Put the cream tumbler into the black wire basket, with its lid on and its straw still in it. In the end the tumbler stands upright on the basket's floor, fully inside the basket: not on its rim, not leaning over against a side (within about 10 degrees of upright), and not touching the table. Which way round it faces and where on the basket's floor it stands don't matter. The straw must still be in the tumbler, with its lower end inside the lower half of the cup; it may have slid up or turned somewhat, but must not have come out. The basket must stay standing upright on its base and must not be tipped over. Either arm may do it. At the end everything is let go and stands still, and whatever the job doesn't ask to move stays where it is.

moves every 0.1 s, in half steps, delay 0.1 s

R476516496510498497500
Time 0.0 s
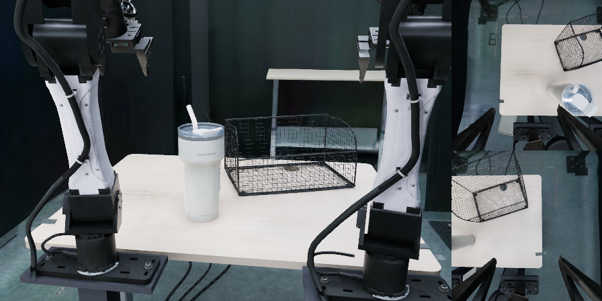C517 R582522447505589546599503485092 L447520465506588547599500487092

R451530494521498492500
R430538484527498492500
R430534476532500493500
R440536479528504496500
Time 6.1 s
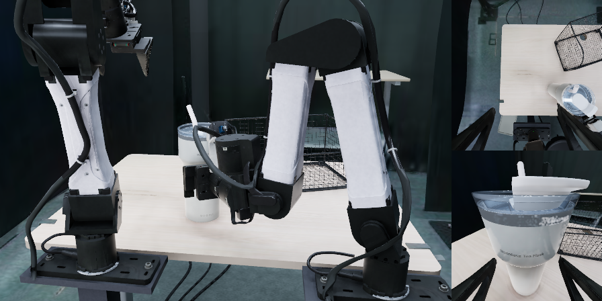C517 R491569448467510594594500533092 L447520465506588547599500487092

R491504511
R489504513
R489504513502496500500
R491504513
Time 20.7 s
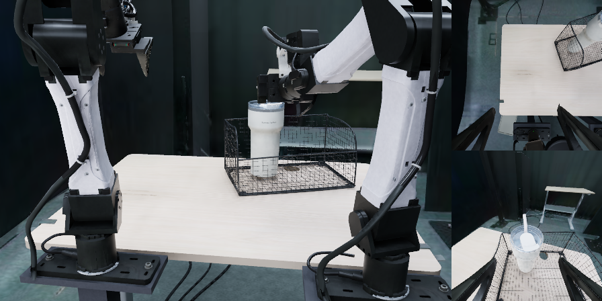C517 R534534496485524596599500516091 L447520465506588547599500487092

hold
hold
hold
hold
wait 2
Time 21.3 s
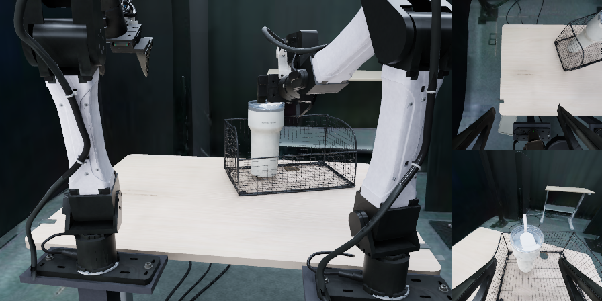C517 R534535496485524596599500516091 L447520465506588547599500487092

hold
hold
hold
hold
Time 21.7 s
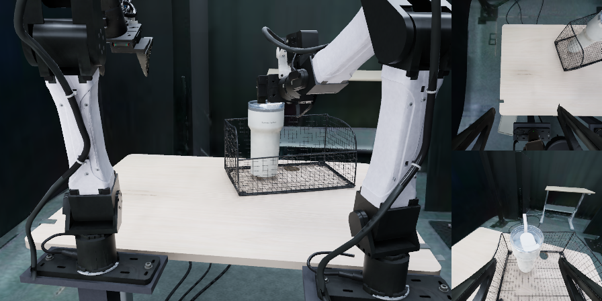C517 R534535496485524596599500516091 L447520465506588547599500487092

hold
hold
hold
hold
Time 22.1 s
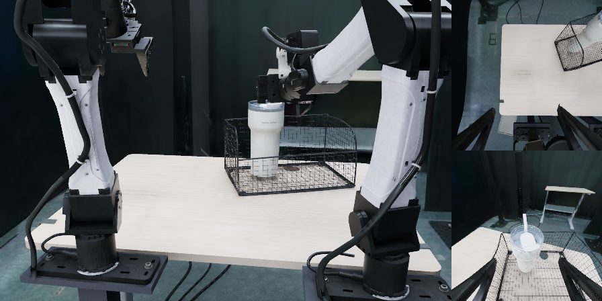C517 R534535496485524596599500516091 L447520465506588547599500487092

done
